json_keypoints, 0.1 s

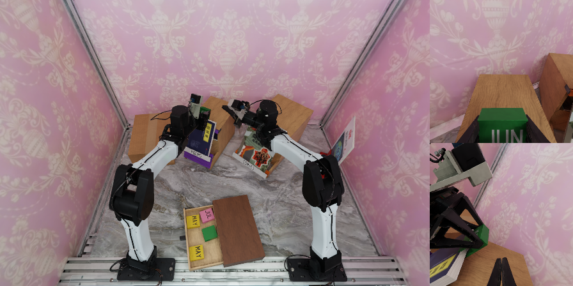R 535 21 315, 52 85 3, 73 -46 51, 0. L 553 110 279, 87 -46 -18, -46 -89 1, 46. Camera -122 61 885, 63 0 -77, 0 -100 0
{"right": {"points": [472.6, -80.9, 311.5, 528.1, 25.9, 310.2, 542.6, 16.6, 320.3]}, "left": {"points": [448.8, 164.8, 300.5, 538.0, 80.8, 279.1, 568.5, 139.0, 278.7]}}

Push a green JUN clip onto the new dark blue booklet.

{"right": {"points": [472.6, -81.0, 311.5, 528.2, 25.8, 310.2, 542.7, 16.6, 320.4]}, "left": {"points": [445.4, 164.0, 295.1, 543.9, 100.9, 266.8, 553.2, 118.7, 266.7]}}
